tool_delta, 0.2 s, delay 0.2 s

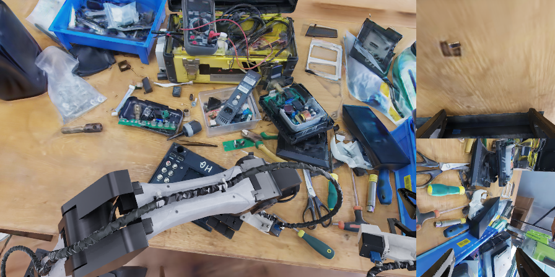R 349 514 95, -6 59 80, -5 -81 59, 70. L 47 685 129, -15 99 5, -49 -3 -87, 93. Camera 701, 0 91 42, 100 0 0

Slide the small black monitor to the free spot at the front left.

R501493502502501501500 L414486506495489470500
